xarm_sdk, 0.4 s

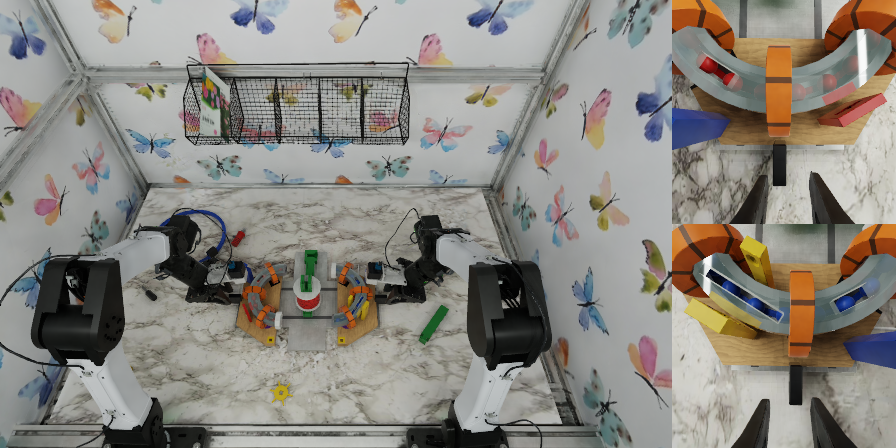R 319 -192 63, -1 50 -87, 100 1 -1, 32. L 317 211 62, -2 -50 -87, -100 1 2, 31. Camera -122 -60 883, 63 0 -78, 0 -100 0
right.set_servo_cartesian([319.0, -191.5, 62.9, -179.6, -30.0, 90.6])
right.set_gripper_position(291)
left.set_servo_cartesian([317.0, 210.6, 61.8, 178.4, -29.8, -89.6])
left.set_gripper_position(282)

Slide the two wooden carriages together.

right.set_servo_cartesian([323.3, -180.3, 46.3, -180.4, -30.1, 90.5])
right.set_gripper_position(284)
left.set_servo_cartesian([323.0, 202.9, 47.1, 180.3, -29.6, -90.1])
left.set_gripper_position(278)
